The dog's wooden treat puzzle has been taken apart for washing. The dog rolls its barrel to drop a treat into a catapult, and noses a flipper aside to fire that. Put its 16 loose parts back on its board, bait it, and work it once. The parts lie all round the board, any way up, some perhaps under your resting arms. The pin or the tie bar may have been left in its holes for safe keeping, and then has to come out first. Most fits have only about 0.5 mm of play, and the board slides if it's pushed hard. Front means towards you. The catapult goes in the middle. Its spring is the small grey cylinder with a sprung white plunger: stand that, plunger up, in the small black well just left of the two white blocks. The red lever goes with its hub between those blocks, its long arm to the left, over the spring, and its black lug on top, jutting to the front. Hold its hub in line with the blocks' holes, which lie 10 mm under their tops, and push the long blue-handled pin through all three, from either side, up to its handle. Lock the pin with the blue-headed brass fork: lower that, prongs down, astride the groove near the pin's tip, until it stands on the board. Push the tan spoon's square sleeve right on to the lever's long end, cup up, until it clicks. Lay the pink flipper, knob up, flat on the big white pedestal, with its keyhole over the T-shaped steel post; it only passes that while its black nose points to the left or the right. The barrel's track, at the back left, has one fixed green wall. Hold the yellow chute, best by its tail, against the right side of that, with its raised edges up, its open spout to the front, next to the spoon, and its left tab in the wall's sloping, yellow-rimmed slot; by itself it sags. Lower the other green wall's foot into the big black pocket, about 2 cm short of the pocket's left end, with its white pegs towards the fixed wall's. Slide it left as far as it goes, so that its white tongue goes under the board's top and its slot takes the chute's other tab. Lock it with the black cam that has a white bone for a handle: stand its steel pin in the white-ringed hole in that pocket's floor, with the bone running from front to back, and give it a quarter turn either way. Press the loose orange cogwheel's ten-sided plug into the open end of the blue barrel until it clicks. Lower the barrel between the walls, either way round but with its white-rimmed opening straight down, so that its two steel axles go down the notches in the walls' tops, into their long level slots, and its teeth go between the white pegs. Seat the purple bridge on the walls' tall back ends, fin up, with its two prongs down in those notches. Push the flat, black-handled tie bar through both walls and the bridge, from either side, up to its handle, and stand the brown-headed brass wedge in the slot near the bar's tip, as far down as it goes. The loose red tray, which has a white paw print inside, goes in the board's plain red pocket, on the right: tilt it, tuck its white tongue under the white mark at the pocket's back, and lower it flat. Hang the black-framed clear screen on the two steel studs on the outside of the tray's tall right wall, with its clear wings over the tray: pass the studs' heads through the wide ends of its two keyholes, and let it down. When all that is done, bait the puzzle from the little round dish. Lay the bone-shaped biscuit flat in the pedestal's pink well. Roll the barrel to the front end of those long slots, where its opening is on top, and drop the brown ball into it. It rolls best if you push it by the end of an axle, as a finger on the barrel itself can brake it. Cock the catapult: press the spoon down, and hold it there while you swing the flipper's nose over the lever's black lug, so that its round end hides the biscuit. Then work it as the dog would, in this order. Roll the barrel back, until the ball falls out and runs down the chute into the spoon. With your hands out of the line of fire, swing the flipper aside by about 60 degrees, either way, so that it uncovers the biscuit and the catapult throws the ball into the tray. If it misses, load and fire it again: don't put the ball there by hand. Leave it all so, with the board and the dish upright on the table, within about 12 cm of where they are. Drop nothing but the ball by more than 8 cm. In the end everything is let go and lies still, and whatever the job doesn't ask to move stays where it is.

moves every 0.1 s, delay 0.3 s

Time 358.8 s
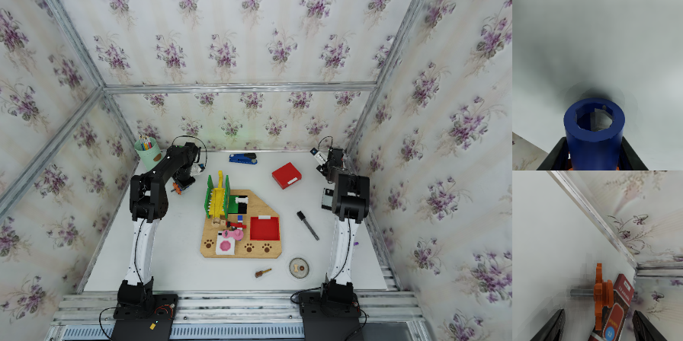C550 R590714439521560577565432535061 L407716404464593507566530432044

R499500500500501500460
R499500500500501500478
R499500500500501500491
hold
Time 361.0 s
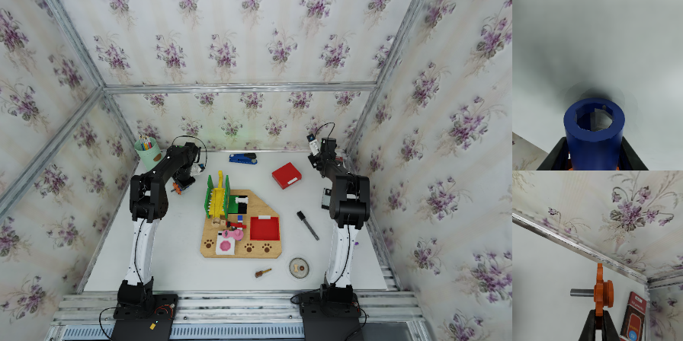C550 R566690438500552586592466520004 L407716404464593507566530432044

R423414466511492557496
R425414460509490557496
R428417453505487556496
R431420448502485555496
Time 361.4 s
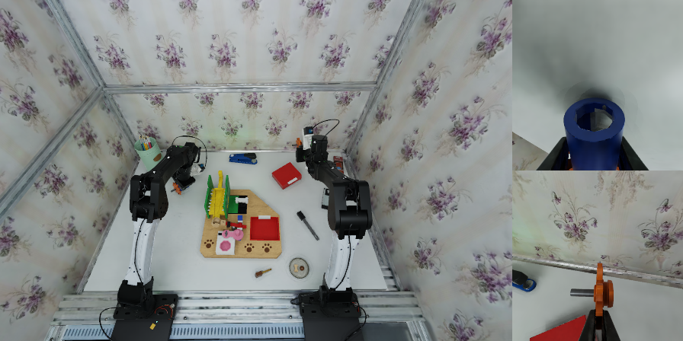C550 R543674431477538589597516519004 L407716404464593507566530432044

R435423441498482554496
R438426436495480553496
R443430430491478550496
R446433425489476549496
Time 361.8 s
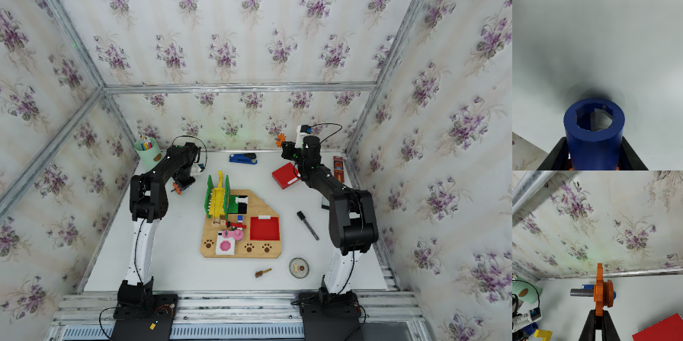C550 R521658417453521585574563525004 L407716404464593507566530432044

R452439421486474546496
R457444418484472543496
R465452423485473537496
R472458429486475532496
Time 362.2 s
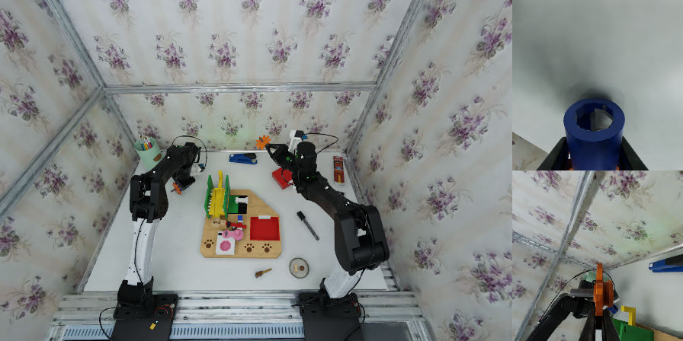C550 R504645398431506572531593522004 L407716404464593507566530432044

R481475447492481523496
R488491462497487516496
R494494476502492510496
R497489483505495506496
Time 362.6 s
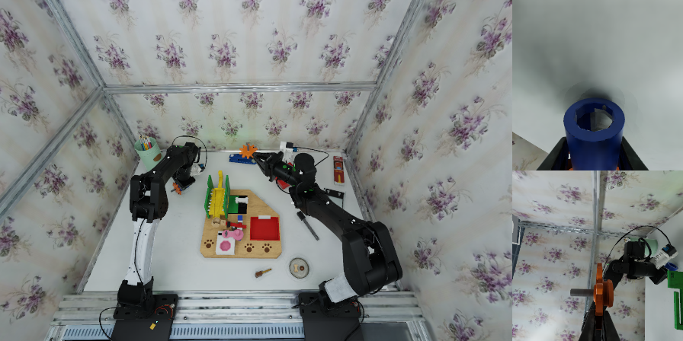C550 R494638379417493556495600505004 L407716404464593507566530432044

R499482488507497504496
R499484490508498503496
R499486490507498502496 L500489499
R499486490508498502496 L500478499
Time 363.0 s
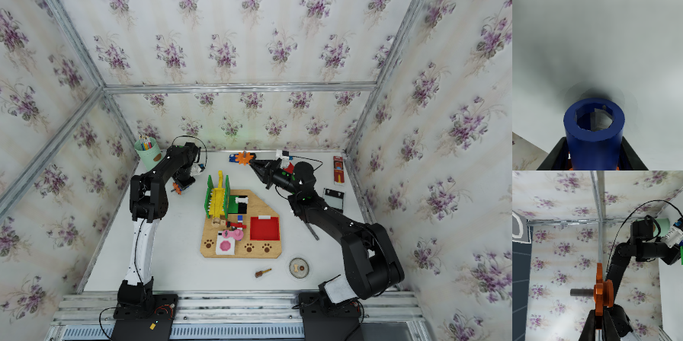C550 R492640376416490553488599499004 L407716404464593507566530432044

R499488490507498501496 L503461499502500499490
R499488490507498501496 L507444498504500497490
R499488490507498501496 L516431497510500493490
R499488490507498501496 L524424497514500489490
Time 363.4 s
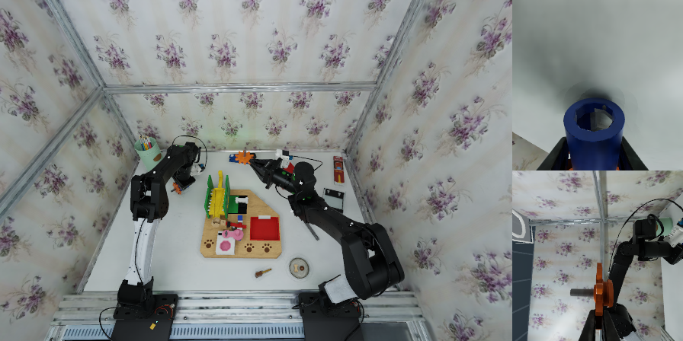C550 R492640376416489553487599500004 L407715405465593506566529431044

R499488490507498501496 L534421497519500484490
R499488490507498501496 L543418500523500481490
R499488490507498501496 L551424502525501478490
R499489491507498501496 L555430508527502475490
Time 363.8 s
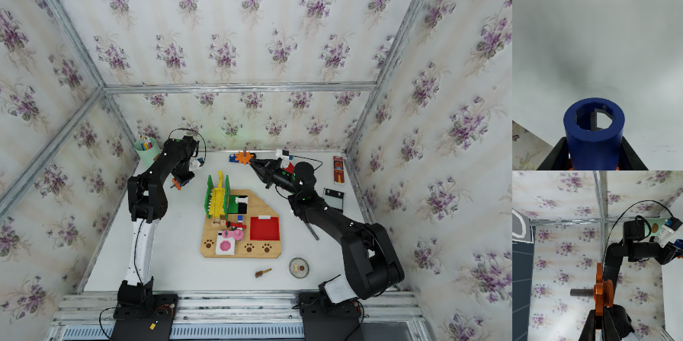C550 R492640376416489553487599500004 L411703404472595511569528434044

R500491492506499500496 L558436509528503473490
R501492494504499500496 L559437511529504471490
R501493495504500500496 L561435511530505470490
R501494496503500500496 L563431513531507469490
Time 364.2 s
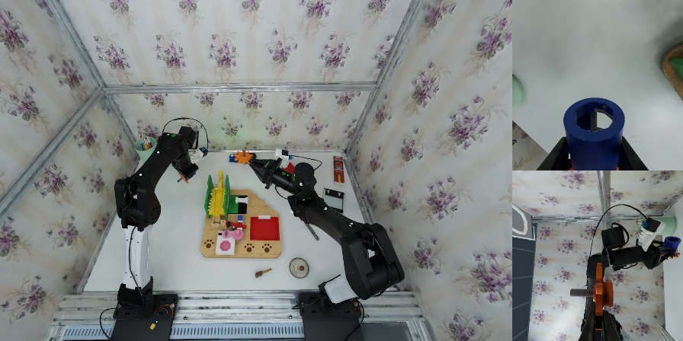C550 R492639375415487551486599502004 L424690403491596526574525437044

R501495496503500500496 L564429511531508469490
R501495497 L564428508531510468490
R501495497 L564427503531511467490
R501495497 L564426500531513467490
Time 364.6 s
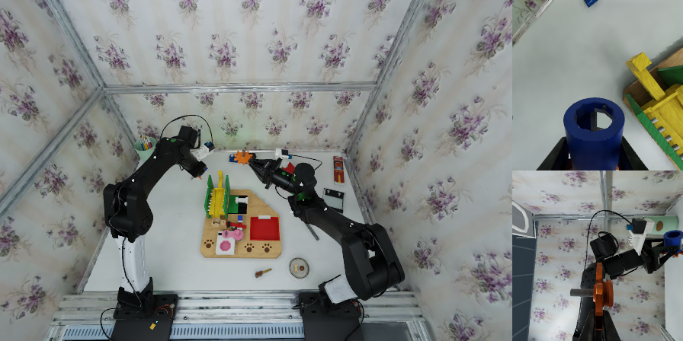C550 R492638374415487550486599503005 L440683403515589542577516438043

R501495497 L576419494532519462490
R501495497 L588414487533524459490
R501495497 L590413476532528459490
R501496497 L573418472531525464490
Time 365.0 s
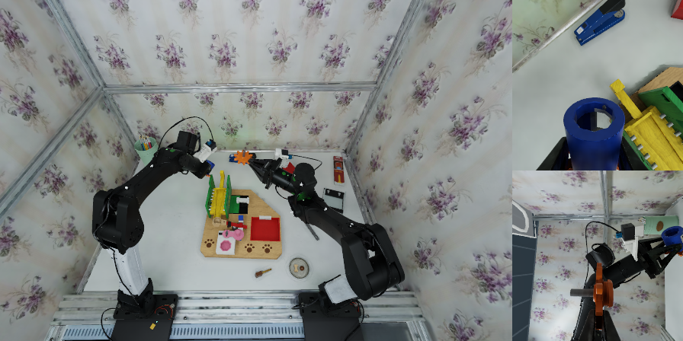C550 R492638374415487550486599503005 L447679403530578555578513439043

R501499499 L554422472530522467490
L545424470530520469490
R500502501 L540426466529520471490
R500502501 L538427461529521472490
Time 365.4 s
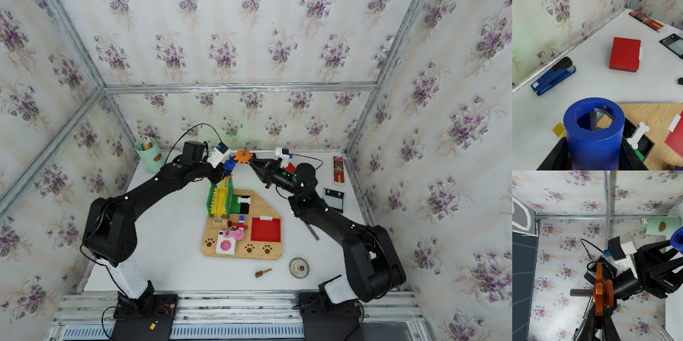C550 R492636373415485550486599506005 L471673394565554554564499423043

R500502501 L532428459528520474490
R500502501 L526430458528519476490
R500502501 L518432468524514481490
R500502501 L512435478521510485490
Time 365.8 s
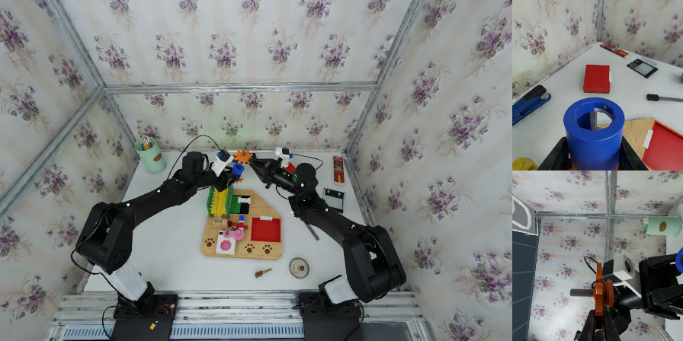C550 R492636373415485550486599506005 L480670385582534547551496414043

R500502501 L507439486519506488490
R500502501 L504446488517504490490
R500502501 L503450488515504492490
R500502501 L502453488514503493490
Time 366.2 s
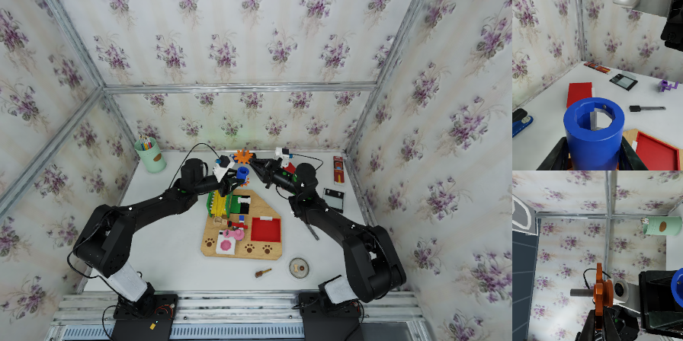C550 R492636373415485550486599506005 L484665380588521542543498410043

R500502501 L502455488513503493490
R500502501 L502455488513503493490
R500502501 L502455488513503493490
R500502501 L502455488513503493490
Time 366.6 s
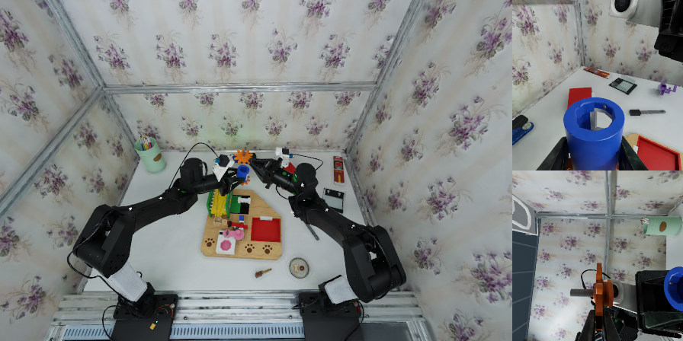C550 R492636373415485550486599506005 L484664380589520541542499409043

R500502501 L502455488513503493490
L501455488513503493490
L501458489512503494490
L501469492509502495490
L501481495506501497490
L501485496505501498490
L501485496505501498490
